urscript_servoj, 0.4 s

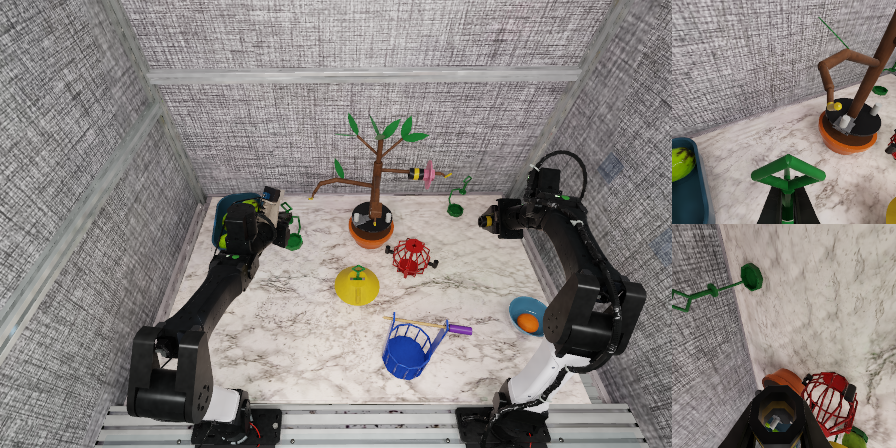R joints -13 104 94 -49 -21 79, 456 -346 198, 55 23 -80, -82 0 -57, 31. L joints -5 83 55 8 19 6, 443 203 246, 85 -42 -32, -44 -90 1, 7. Camera -123 70 887, 64 0 -77, 0 -100 -1
servoj([-0.2207, 1.8101, 1.6382, -0.8518, -0.3615, 1.3740]) # right
rq_move(171) # right
servoj([-0.0938, 1.4443, 0.9669, 0.1349, 0.3387, 0.1070]) # left
rq_move(235) # left

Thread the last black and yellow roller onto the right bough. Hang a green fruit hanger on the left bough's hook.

servoj([-0.1987, 1.7752, 1.7026, -0.5636, -0.3496, 1.4793]) # right
rq_move(255) # right
servoj([-0.1685, 1.5560, 1.0804, 0.1332, 0.3458, 0.1177]) # left
rq_move(255) # left
